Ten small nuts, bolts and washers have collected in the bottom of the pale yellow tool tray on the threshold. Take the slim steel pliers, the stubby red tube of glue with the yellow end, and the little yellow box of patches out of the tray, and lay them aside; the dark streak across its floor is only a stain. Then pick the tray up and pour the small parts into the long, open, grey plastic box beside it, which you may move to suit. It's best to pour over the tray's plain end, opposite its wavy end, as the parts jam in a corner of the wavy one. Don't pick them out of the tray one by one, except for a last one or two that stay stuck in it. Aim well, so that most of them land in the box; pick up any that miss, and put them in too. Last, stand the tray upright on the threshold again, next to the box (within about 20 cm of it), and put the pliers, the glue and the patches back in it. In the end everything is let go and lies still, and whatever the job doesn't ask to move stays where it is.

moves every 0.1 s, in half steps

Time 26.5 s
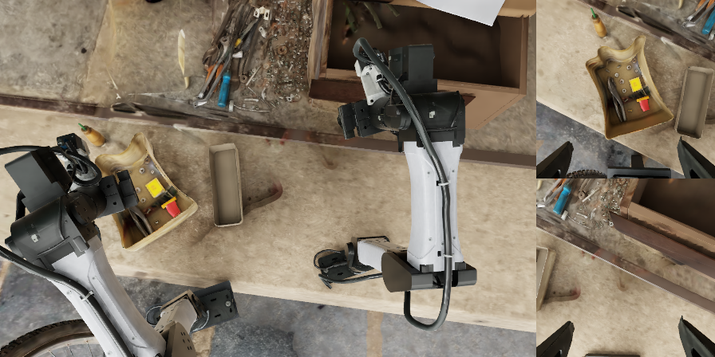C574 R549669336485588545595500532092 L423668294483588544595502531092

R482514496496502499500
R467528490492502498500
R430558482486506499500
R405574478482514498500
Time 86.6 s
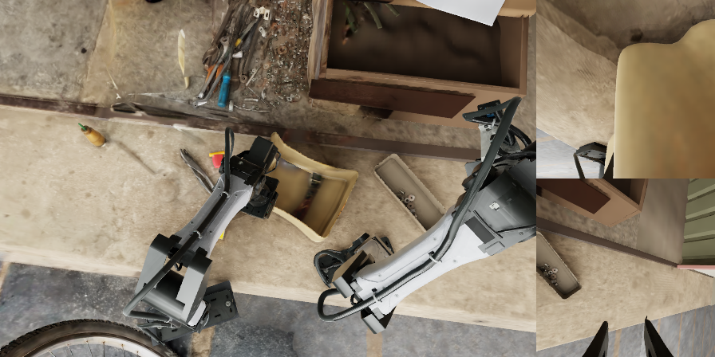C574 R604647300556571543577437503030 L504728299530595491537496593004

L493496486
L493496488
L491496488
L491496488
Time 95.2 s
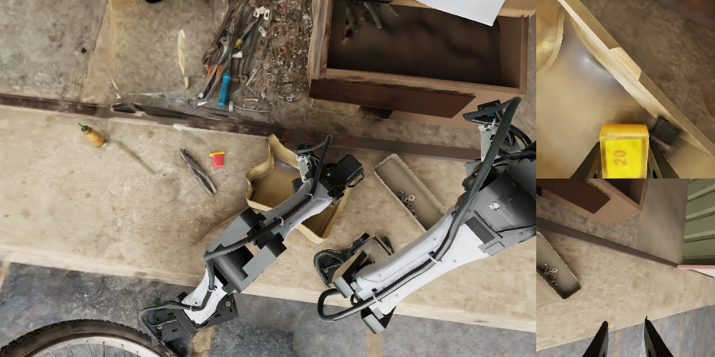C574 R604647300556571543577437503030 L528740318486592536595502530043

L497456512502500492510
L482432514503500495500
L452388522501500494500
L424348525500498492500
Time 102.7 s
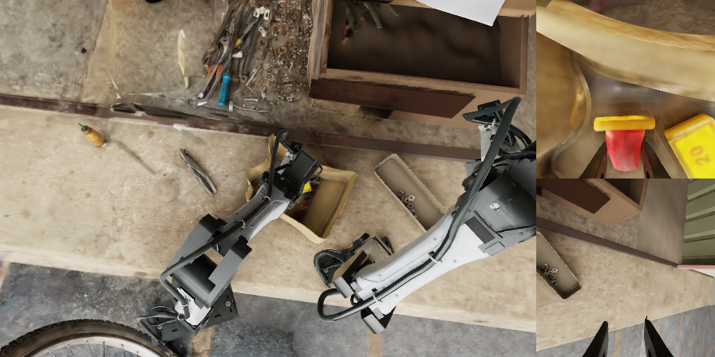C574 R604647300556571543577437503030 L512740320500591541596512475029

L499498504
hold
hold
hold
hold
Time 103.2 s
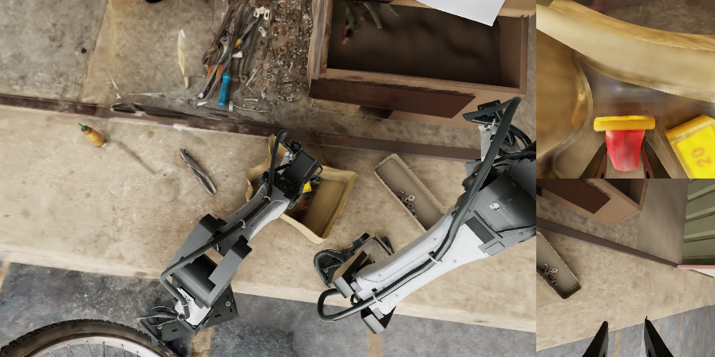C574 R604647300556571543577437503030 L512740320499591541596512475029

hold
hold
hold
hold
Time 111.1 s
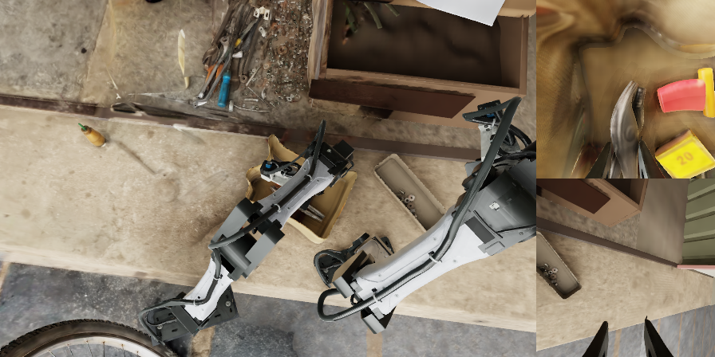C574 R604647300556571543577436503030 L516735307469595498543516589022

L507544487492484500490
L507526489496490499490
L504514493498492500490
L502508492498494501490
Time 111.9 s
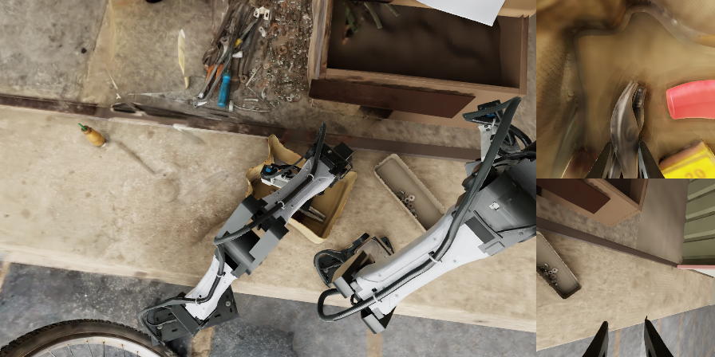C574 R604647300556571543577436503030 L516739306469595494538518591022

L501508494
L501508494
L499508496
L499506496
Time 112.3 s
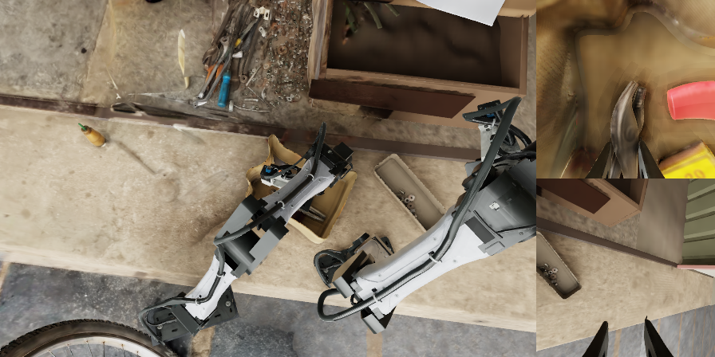C574 R604647300556571543577436503030 L516739306469595494537518591022

L505496503500500498514
L513484513503500495514
L506458518504502491512
L500422525509506488500
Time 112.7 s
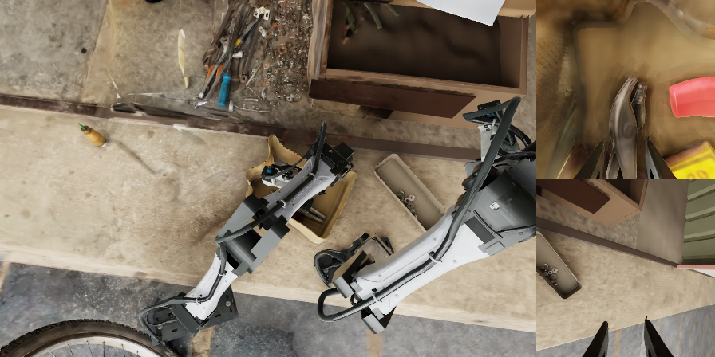C574 R604647300556571543577436503030 L517739306470595492536520591035

L469374534513518478505
L444326546520528468505
L406304525524540460518
L381316491521552462516
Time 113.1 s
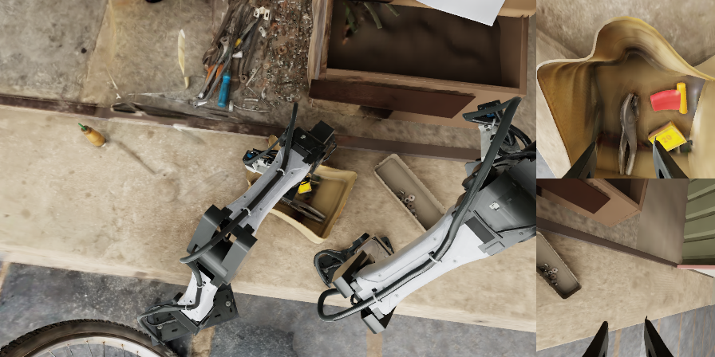C574 R604647300556571543577436503030 L506719309483599498545509589051

L375350462516560469512
L381372456515562471505
L410404462516554477500
L437424469514546483500
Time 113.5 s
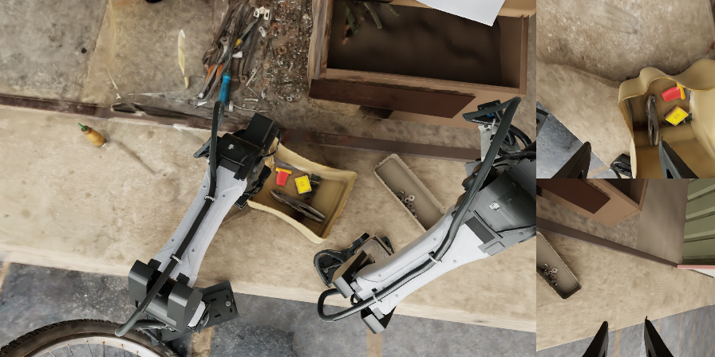C574 R604647300556571543577436503030 L488701304499600507563495577059

L470452479511534490500
L483470486507524496500
L490476489507514497500
L488476491508510500500
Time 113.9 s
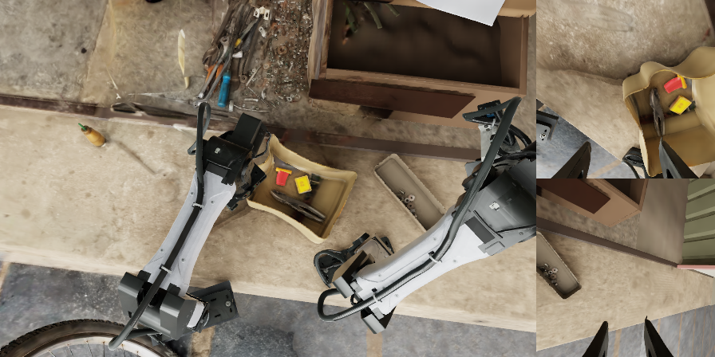C574 R604647300556571543577436503030 L487699303503600506570493571059

L487476493508506500500
L487476493508506500500
L489478495508504500500
L492484498506502501500
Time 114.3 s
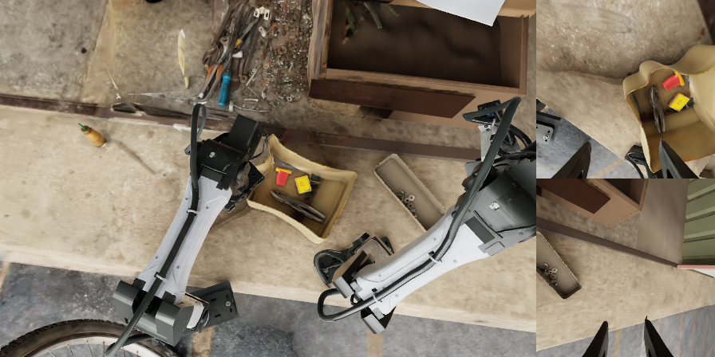C574 R604647300556571543577436503030 L486696302504599509572491569059

L494494499
L496498501
L495498503
L497498503
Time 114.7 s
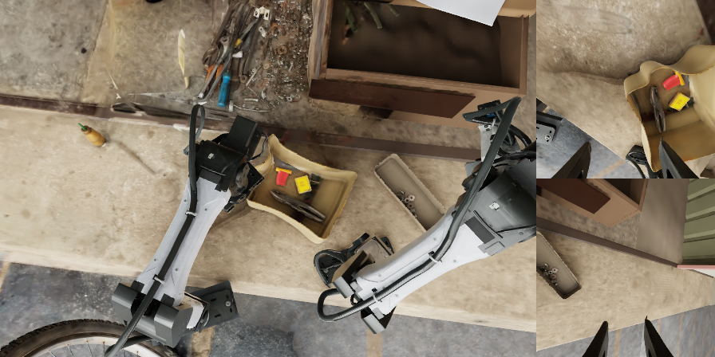C574 R604647300556571543577436503030 L486696302504599509572491568059

L498498501
hold
hold
hold
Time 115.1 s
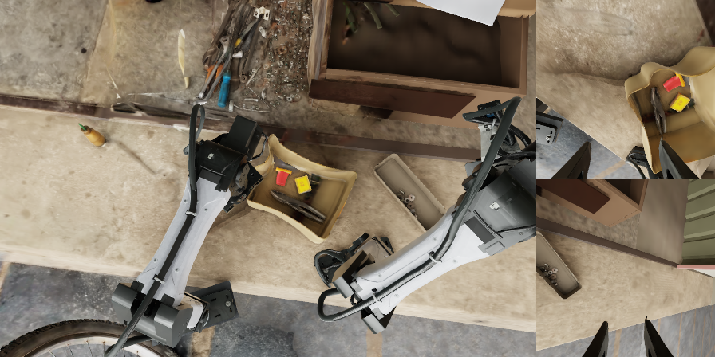C574 R604647300556571543577436503030 L485696302503599510572491568059

hold
hold
hold
hold
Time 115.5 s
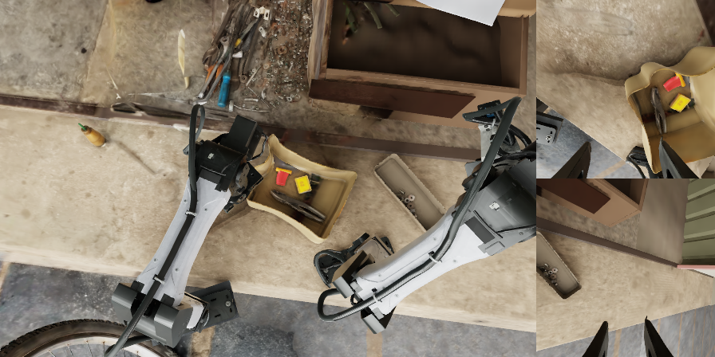C574 R604647300556571543577436503030 L485696302503599510572491568059

hold
hold
hold
hold
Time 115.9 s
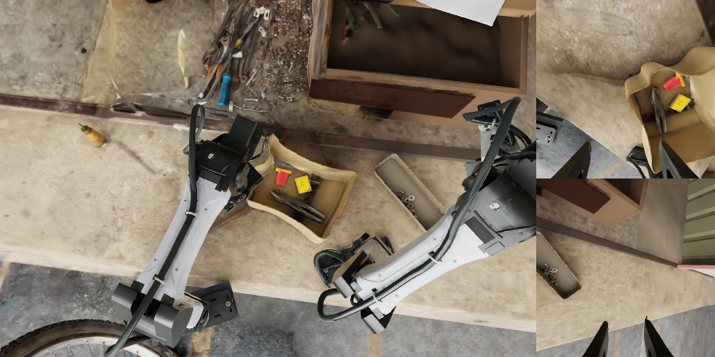C574 R604647300556571543577436503030 L485696302503599510572491568059

hold
hold
hold
hold
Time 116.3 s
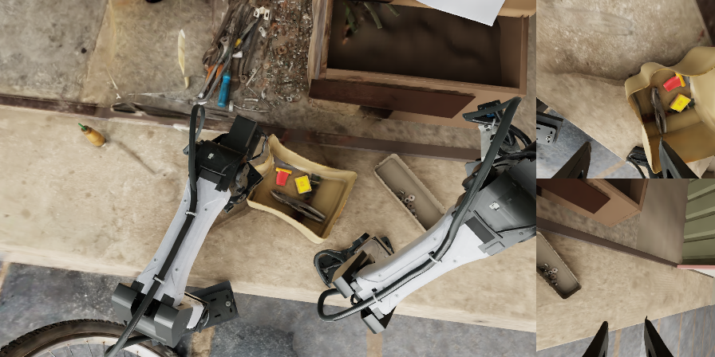C574 R604647300556571543577436503030 L485696302503599510572491568059

done
